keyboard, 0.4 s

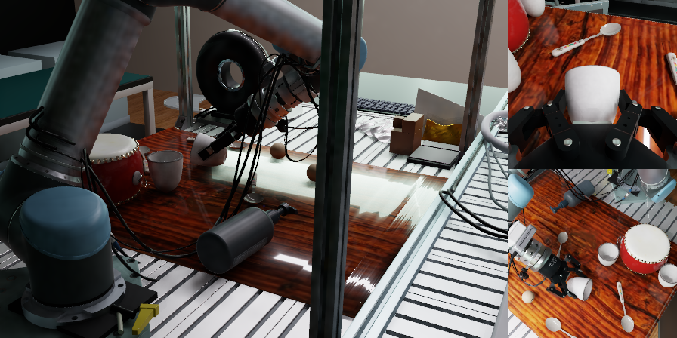R -108 469 1316, -76 63 19, 25 1 97, 72. Camera 507, 0 37 93, 100 0 0

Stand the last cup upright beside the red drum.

> s1 x41
